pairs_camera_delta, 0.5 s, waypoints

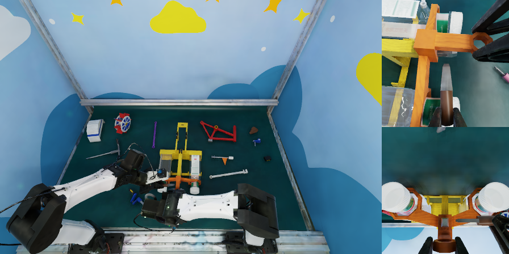R -58 272 778, 2 -10 99, -100 -4 2, 23. L -132 259 819, 69 43 58, 5 78 -63, 12. Camera 871, 0 -63 -78

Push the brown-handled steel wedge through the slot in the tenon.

R: position x=+0 y=+0 z=+0 rotation rx=-0.1 ry=+0.0 rz=-0.1 grip=-11 | L: position x=+7 y=-5 z=+2 rotation rx=+0.5 ry=-0.6 rz=-0.4 grip=-12
